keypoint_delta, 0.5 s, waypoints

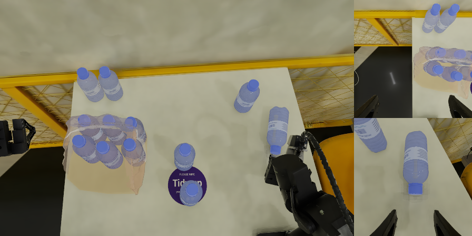R 298 733 179, 16 71 69, 97 0 -23, 51. L -354 512 183, -2 88 48, 100 -2 7, 93. Camera 821, 0 92 39, 100 0 0

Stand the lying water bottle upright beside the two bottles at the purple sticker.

R503509507495499503504500501 L500500500
